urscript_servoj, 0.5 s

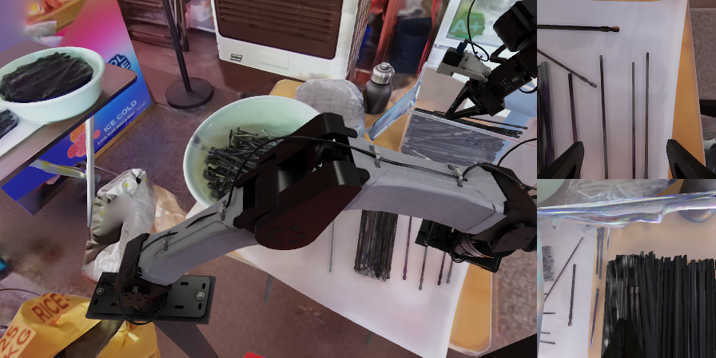R joints 19 112 87 -50 -29 -40, 378 -185 115, 7 54 -84, 90 -40 -18, 2. L joints -86 142 121 -55 -26 -58, 114 -129 44, 45 -20 -87, -40 -92 0, 76. Camera -185 172 574, 63 5 -78, 5 -100 -3
servoj([0.3315, 1.9486, 1.5267, -0.8662, -0.5106, -0.6968]) # right
rq_move(248) # right
servoj([-1.4925, 2.4713, 2.1174, -0.9545, -0.4453, -1.0201]) # left
rq_move(46) # left

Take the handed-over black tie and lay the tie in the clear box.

servoj([0.3255, 1.9297, 1.5539, -0.9049, -0.5115, -0.7036]) # right
rq_move(208) # right
servoj([-1.4836, 2.5073, 2.0825, -0.8769, -0.4446, -1.0090]) # left
rq_move(45) # left
